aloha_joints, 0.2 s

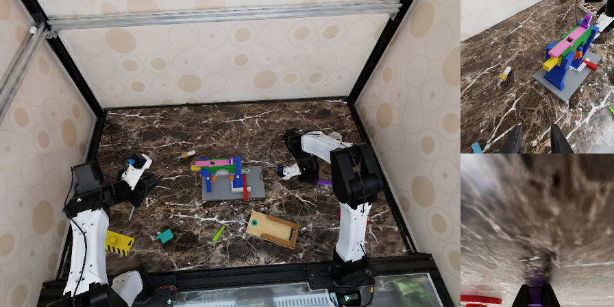R joints 13 120 80 -64 23 -60, 330 -298 16, -13 -43 -90, 97 -26 -2, 12. L joints 16 62 47 -40 51 48, 278 252 200, 57 -64 -52, -74 -67 1, 28. Camera -113 46 927, 54 -4 -84, -7 -100 0
[0.283, 1.085, 0.818, -0.695, 0.886, 0.834, 0.30, 0.228, 2.093, 1.401, -1.113, 0.403, -1.051, 0.12]

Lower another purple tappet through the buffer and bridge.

[0.283, 1.085, 0.818, -0.695, 0.886, 0.834, 0.30, 0.230, 2.088, 1.405, -1.105, 0.406, -1.049, 0.00]
